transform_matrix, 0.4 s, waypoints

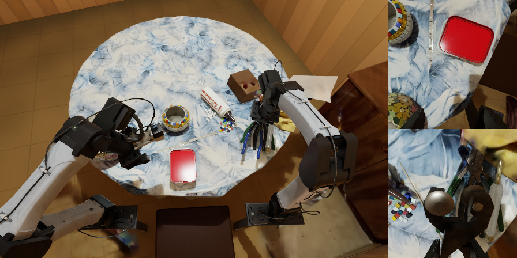R 342 -273 120, 18 -4 -98, -29 -96 -2, 32. L 165 154 228, 15 -37 -91, -93 -38 0, 61. Camera -88 17 867, 46 -3 -89, -2 -100 2
right matrix: 0.940 -0.289 0.181 0.342 -0.287 -0.957 -0.038 -0.273 0.184 -0.017 -0.983 0.120; gripper: 0.032
left matrix: 0.347 -0.925 0.153 0.165 -0.846 -0.379 -0.375 0.154 0.405 0.000 -0.914 0.228; gripper: 0.061

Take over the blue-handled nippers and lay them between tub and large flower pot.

right matrix: 0.859 0.148 0.490 0.311 0.124 -0.989 0.081 -0.194 0.497 -0.009 -0.868 0.196; gripper: 0.021
left matrix: 0.308 -0.940 0.149 0.170 -0.804 -0.341 -0.487 0.143 0.508 0.030 -0.861 0.228; gripper: 0.067
